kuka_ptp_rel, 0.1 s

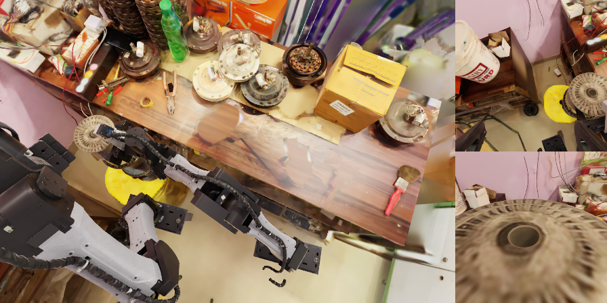R joints 70 139 97 29 -17 -3, 184 417 132, 4 98 -20, 100 -5 0, 93. L joints 57 50 92 -85 -20 3, 42 399 377, 9 76 -64, 90 -33 -27, 93. Camera 48 -14 820, 27 7 -96, 26 -97 0

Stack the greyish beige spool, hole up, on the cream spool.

R: PTP_REL {A1 -0.14, A2 -0.56, A3 -0.92, A4 0.33, A5 -0.14, A6 -0.05}
R: GRIP(93.2)
L: GRIP(93.1)
